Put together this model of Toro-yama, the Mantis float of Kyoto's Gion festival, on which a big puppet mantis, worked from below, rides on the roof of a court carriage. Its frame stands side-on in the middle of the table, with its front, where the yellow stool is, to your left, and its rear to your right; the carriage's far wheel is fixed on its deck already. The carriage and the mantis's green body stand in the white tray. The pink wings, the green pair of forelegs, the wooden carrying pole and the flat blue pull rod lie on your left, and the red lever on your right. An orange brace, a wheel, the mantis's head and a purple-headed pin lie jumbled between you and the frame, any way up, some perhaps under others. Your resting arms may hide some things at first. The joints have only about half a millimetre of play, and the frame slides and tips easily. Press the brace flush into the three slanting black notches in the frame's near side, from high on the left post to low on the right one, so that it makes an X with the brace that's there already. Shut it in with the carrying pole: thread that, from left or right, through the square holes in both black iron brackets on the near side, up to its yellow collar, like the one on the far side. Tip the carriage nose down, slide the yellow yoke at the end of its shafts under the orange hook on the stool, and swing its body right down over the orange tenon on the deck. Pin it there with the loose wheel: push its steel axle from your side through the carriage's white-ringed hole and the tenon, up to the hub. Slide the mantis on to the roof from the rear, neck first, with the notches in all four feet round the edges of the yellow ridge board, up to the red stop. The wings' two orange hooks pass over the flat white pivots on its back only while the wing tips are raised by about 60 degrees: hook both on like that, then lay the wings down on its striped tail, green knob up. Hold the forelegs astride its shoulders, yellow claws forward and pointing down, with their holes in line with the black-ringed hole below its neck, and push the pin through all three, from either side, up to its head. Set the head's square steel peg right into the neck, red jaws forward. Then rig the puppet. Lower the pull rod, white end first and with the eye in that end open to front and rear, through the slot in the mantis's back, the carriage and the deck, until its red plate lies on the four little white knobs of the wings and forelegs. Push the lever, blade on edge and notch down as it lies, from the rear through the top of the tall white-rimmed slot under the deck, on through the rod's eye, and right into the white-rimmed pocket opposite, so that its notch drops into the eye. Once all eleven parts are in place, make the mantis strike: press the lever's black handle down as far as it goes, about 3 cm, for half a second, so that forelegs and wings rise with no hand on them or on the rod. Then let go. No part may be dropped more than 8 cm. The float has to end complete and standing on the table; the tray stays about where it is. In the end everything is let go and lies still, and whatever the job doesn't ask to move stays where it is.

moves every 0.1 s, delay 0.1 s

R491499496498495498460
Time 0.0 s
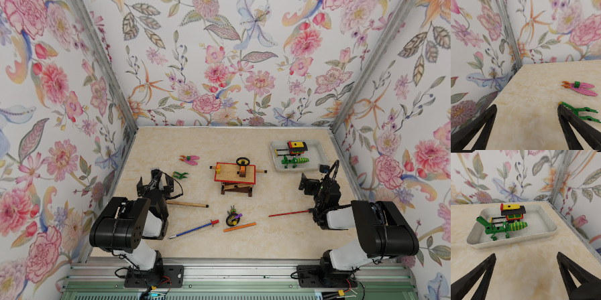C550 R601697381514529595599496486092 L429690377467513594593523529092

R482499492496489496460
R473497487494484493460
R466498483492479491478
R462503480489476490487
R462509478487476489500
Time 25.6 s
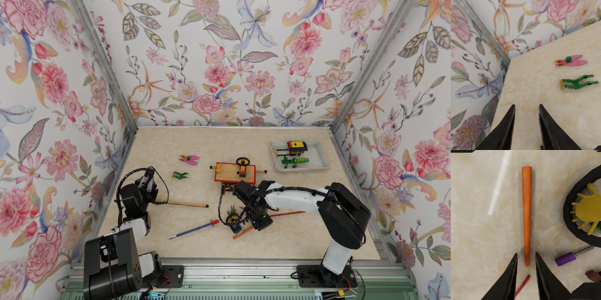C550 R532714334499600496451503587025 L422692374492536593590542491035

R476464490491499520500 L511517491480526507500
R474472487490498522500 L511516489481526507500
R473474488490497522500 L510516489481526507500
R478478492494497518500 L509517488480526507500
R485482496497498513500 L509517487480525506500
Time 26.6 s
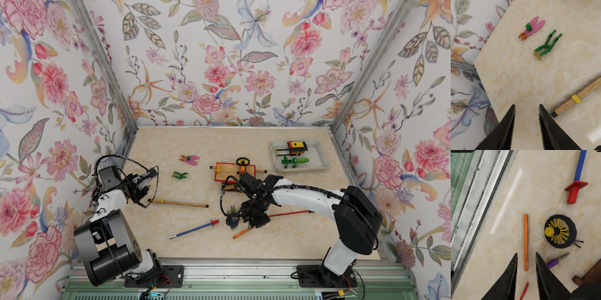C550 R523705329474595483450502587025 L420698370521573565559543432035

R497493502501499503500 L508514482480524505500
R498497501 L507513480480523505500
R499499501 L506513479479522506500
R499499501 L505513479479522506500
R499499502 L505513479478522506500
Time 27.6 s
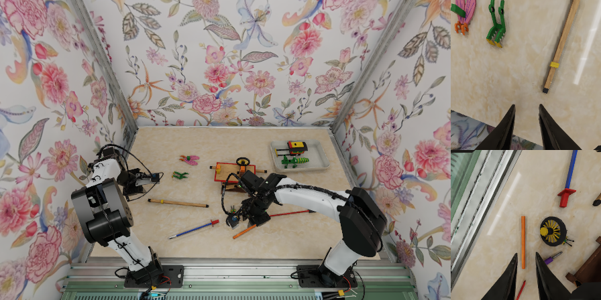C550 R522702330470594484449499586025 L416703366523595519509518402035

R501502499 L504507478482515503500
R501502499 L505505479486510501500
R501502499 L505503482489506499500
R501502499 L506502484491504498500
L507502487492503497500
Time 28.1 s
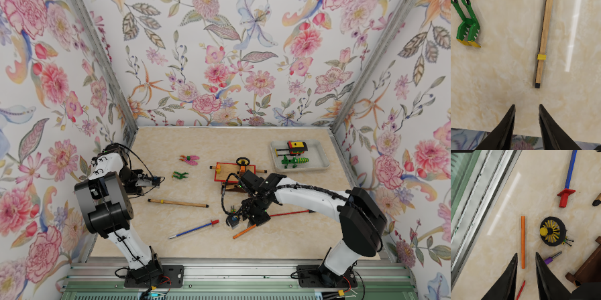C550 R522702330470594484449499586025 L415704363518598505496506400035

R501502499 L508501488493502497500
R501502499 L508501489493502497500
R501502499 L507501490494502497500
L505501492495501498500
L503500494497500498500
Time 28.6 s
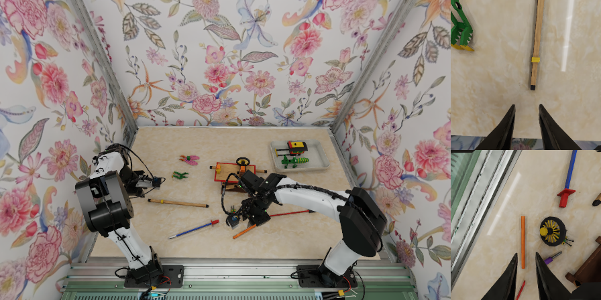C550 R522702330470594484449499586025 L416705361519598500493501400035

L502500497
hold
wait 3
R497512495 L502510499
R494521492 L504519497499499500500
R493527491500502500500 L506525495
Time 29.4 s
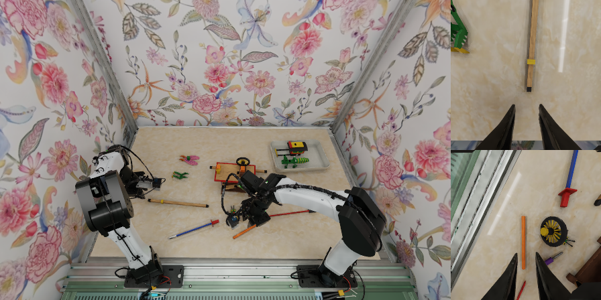C550 R522703329471594483449500586025 L417705359520598498493499400035

R491525492 L507525495
R489519497502502502500 L505522498
R489515500502502502500 L502518501
R490512501502501502500 L501515501
R492511500 L502514501
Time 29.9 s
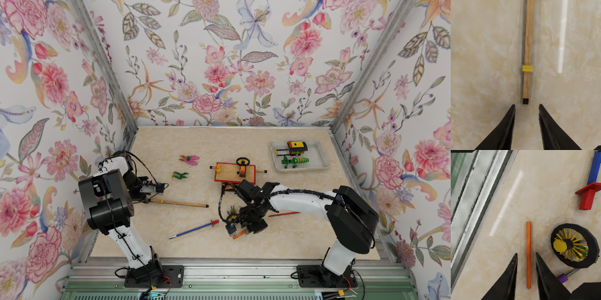C550 R520712326472594482450502586025 L419712358521598496492498400035

R493510500 L503513500
R494511499 L503513499
R494511499 L503514499
R495511499 L502514498
R495508499 L502511499
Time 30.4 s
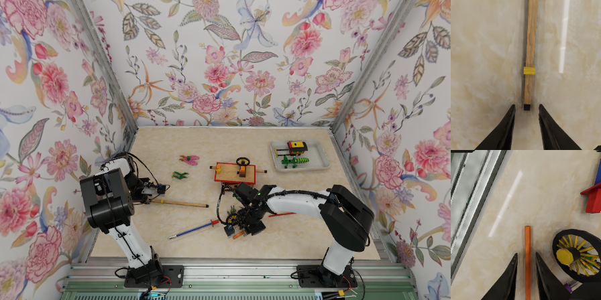C550 R519716326472594482450502587025 L419715358520598497492498400035

R496505500 L502508498
R497503500 L502506499
R497502500 L502506498
R498502499 L502506498
R498502499 L502506497
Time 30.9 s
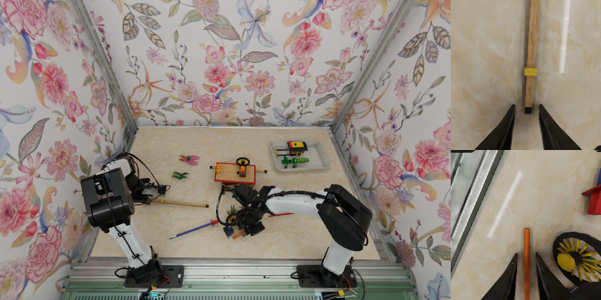C550 R518717326471594482450501587025 L419716359520598497493499400035

R499502499 L502504498
L501502499
hold
hold
hold
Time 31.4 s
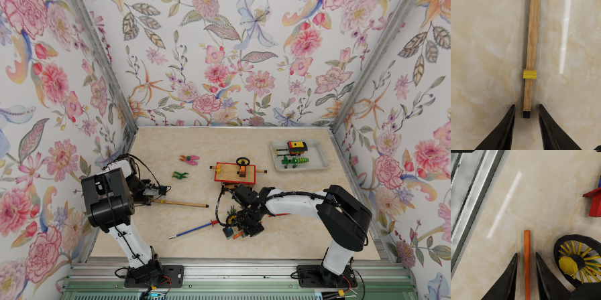C550 R518717326471594483450500587025 L420718358520598497494498400035

hold
hold
hold
R500500500500500500475
R500500500500500500475
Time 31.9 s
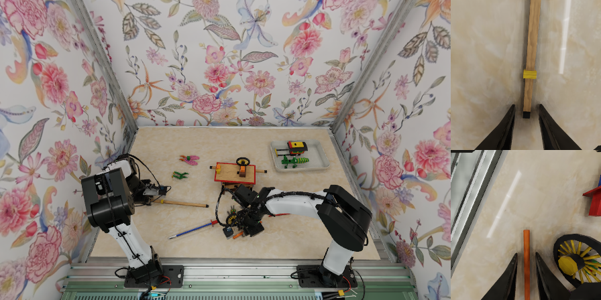C550 R518717326471594483450500587017 L420718358520598497494498400035

R500499500500500500490
R500500500500500500493
R500500500500500500493
R500499500500500500493
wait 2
R500486500
R500472501501501500493
R502462506507504503493
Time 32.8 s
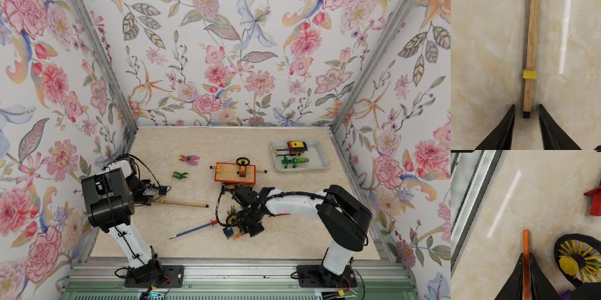C550 R518717326472594483450501587008 L420718358520598497494498400035

R502455512513507506493
R505457516518510508493
R509467516519512507493
R510475518518515507493
R507476523519516509493
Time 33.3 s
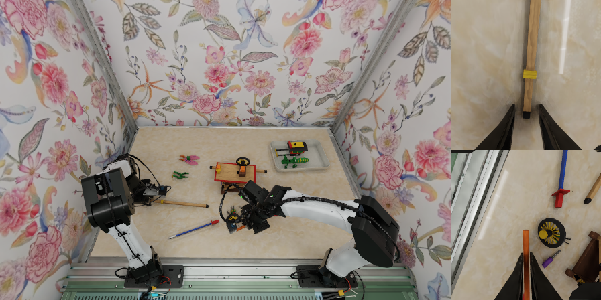C550 R521703329466594501458484590008 L420718358520598497494498400035

R500475528520517513493
R495475531521517515493
R488478535521517516493
R483480539521518517493
R475484544521518518493
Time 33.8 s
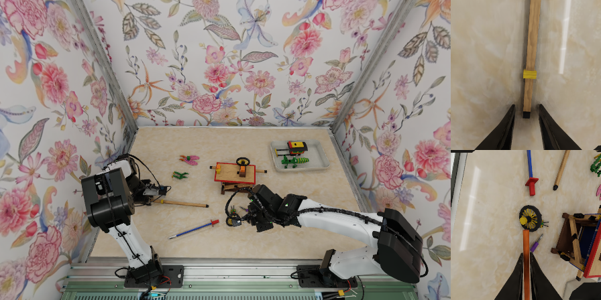C550 R524699336459587527478462590008 L420718358520598497494498400035

R470486548521518519493
R466489551520518520493
R465493551520518521493
R468492548519518523493
R470488545520518525493
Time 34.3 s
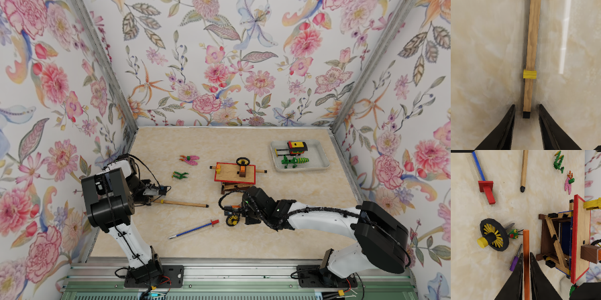C550 R516702349455574550501444583008 L420718358520598497494498400035

R476484543519518525493
R480481540518517525493
R485478533515514521493
R489479529512510517493
R492481525510507514493
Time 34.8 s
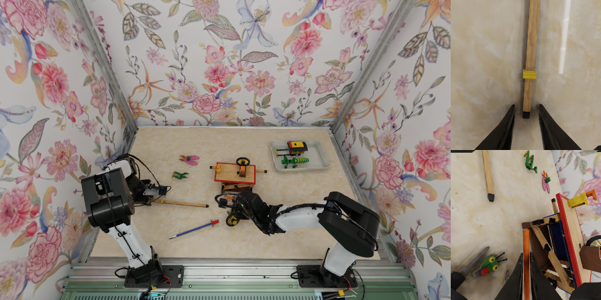C550 R511705360453557567524435572008 L420718358520598497494498400035

R494486523508505511493
R496488519506504509493
R498489519505504507493
R498489518505503506493
R498490518504502506493
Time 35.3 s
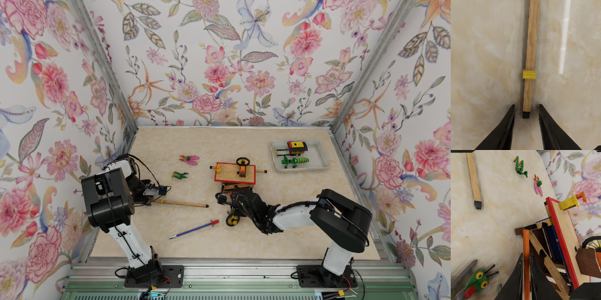C550 R509705363452552571530434569008 L420718358520598497494498400035

R497491519504502506493
R496489518505501506493
R494487515505501506493
R492484513505500506493
R492483512505500506493
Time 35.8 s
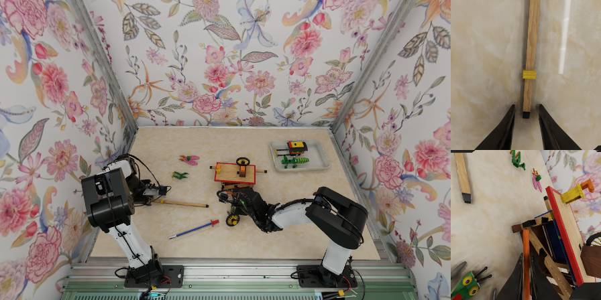C550 R511707366454552572531434568008 L420718358520598497494498400035

R493484512505500506493
R493484512505500506493
R494485510505500505493
R495490506503500503493
R497495503
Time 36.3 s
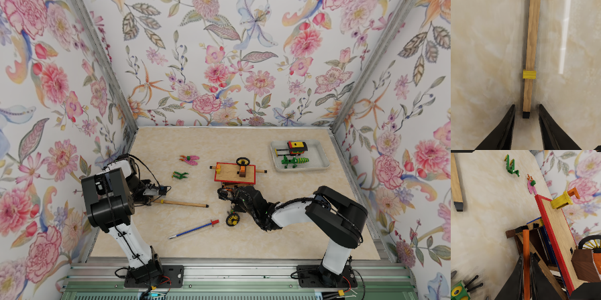C550 R510703368452548574534433566008 L420718358520598497494498400035

hold
hold
R501502499
R501502499
R501502499
R501502499
R501502499
R501502499
R501502499
R501502499
R501502499
R501502499
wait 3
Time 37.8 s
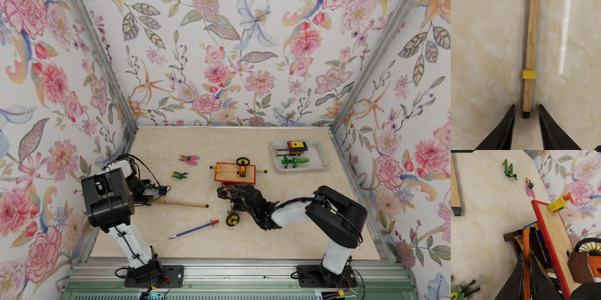C550 R509703369451547574534433565008 L420718358520598497494498400035

hold
R500500501
R500501503
R500501505
R500500506
R499498508
R498497508
R498497508501501500493
R498497507
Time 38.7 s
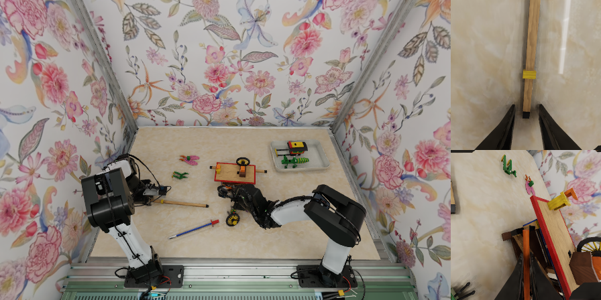C550 R510704370452548574535433566008 L420718358520598497494498400035

R498497505
R499497504
R499498503
R500498503
R499498503
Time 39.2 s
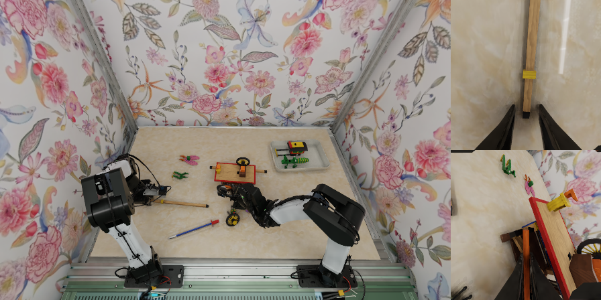C550 R509703371452548574535433566008 L420718358520598497494498400035

R500499502
hold
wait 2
R500500502
R501500503
R500499504
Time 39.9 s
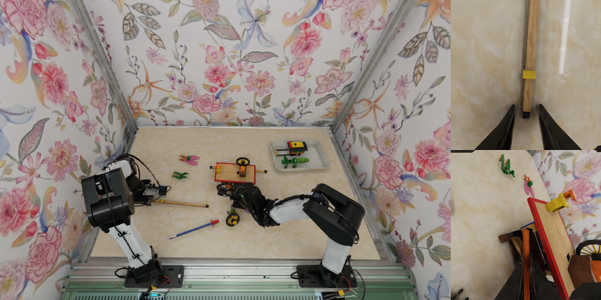C550 R509703372453548574534433565008 L420718358520598497494498400035

R500498504
R499498504
R500499503
R500500502
R501500502
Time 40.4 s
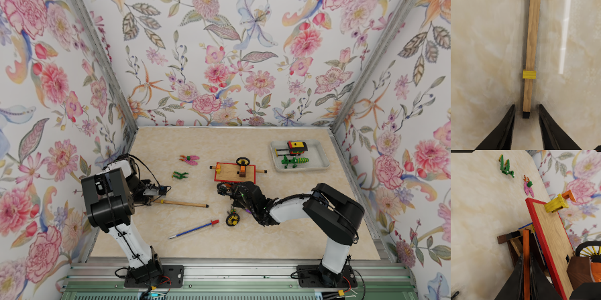C550 R509703373452547574534433566008 L420718358520598497494498400035

R501500502
R501500502
R501500502
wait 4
R501500502
R501500503
R501500505
R501500505
R502500506
R502501506
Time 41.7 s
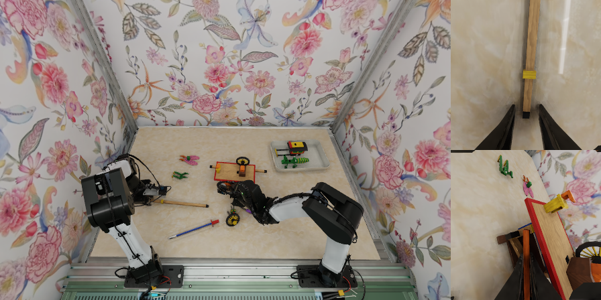C550 R509703374451547574535433566008 L420718358520598497494498400035

R502500505
R503501504
R503501503
R502500501
R502501501
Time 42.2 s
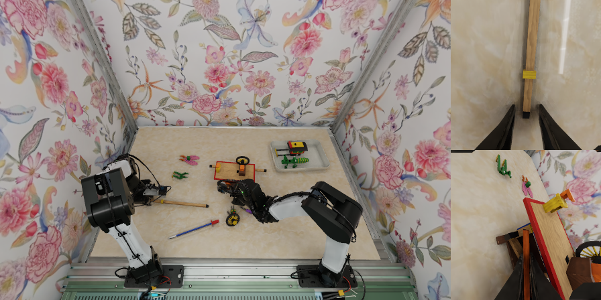C550 R509703375451547574535434566008 L420718358520598497494498400035

R502500501
R502501501
R502501501
R502500501
R502500501
R502501501
R502501501
R502500501
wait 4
R501500502
R501500504
R501500505
R501500507501500499493
R499500504
R499500503
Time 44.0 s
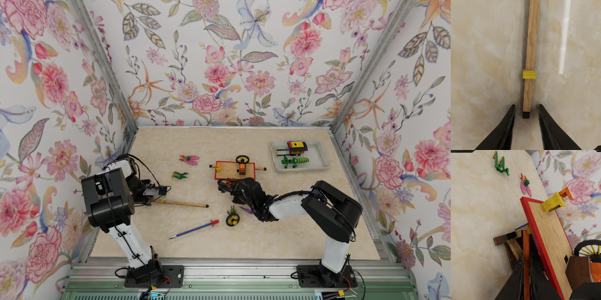C550 R509703377452547574535432565008 L420718358520598497494498400035

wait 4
R500500502
R501500503500498499493
R501500504
R501500505499497499493
R500500503
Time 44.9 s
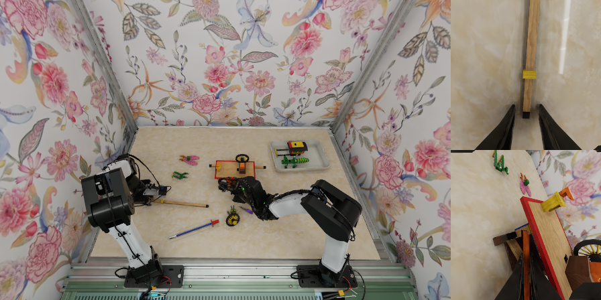C550 R510703378452547574533432565008 L420718358520598497494498400035

hold
hold
hold
hold
R498500498500499500514 L500500500500500500465
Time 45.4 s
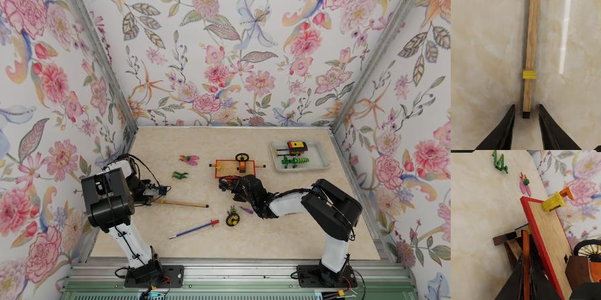C550 R510703379451548573532432566008 L420718358520598497494498400035

R498501497500499500507 L500500500500500500465
R498500497500499501505 L500500500500500500486
R495498496499500503500 L500500500500500500491
R494498496499499504500 L500501500500500500491
R494498495499499504500 L500500500500500500491
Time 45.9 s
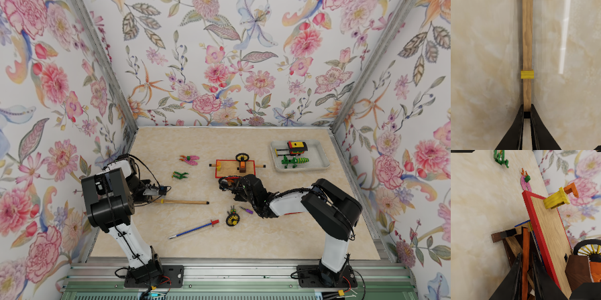C550 R511703379453549574529430565015 L420718358520598497494498400009

R500492487499500504500 L500488504
R507487480499501504500 L501475507
R514487472499501502500 L504473521
R516486468501501501500 L508475535
R514488471501501500500 L511483537
R516497471501501498526 L513494530497498498491
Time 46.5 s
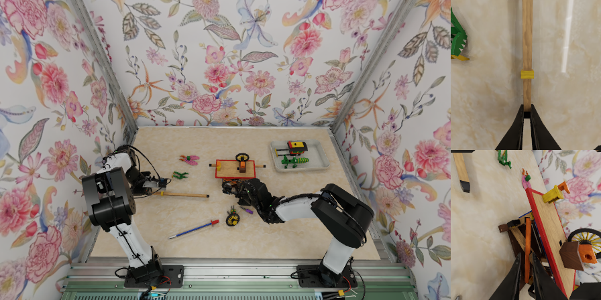C550 R515701373454549574530430565015 L420710366519598500492501400009

R517501473502502497526 L512500521495497497491
R518503474502502496514 L511500517495497497491
R513500479502502498500 L509499514497498497491
R508495488 L512500510498498497491
R503493493 L515501505498498498491
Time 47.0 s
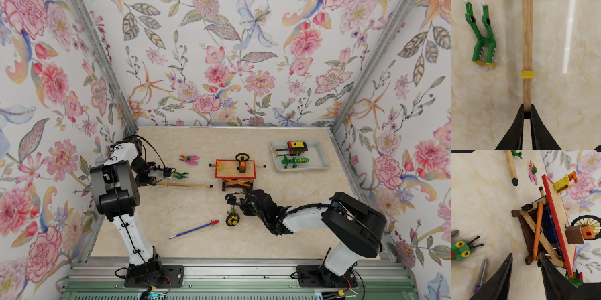C550 R521703364458551575526427564040 L424708374519598498493499400009

R501493495 L516502504498499498491
R500494495 L512502504
R500494494 L510502503
R500494494 L509502502
R499494495 L511502502
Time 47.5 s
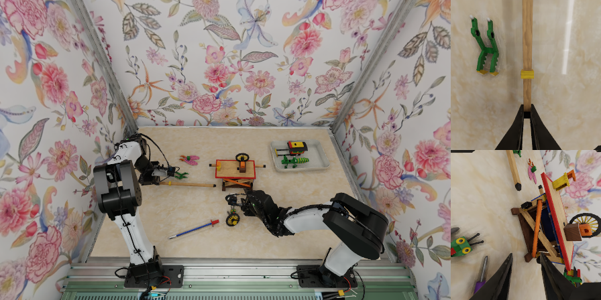C550 R522703363459551576526427563040 L427708375520598497493498400009

R499495498 L513502502
R499498499 L511502502
L508502501
L505502501
L504502501
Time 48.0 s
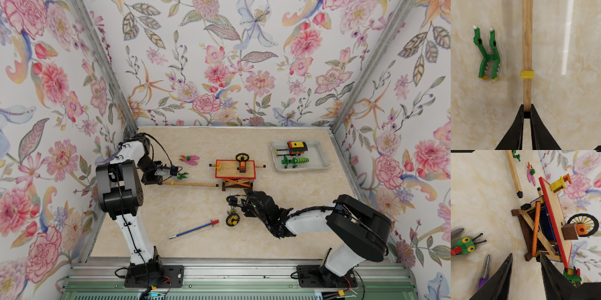C550 R522702362458550576527427563040 L430708375520598496493497400009

L504501501
L503502501
L503502501
L502501502
L502501502
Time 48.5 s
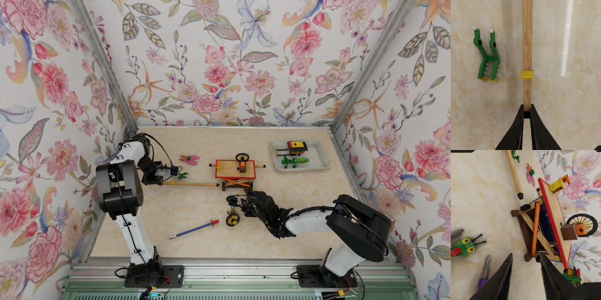C550 R522702363458549576528427562040 L431708375521598496494497400009

L501501502
L500501502
hold
hold
hold
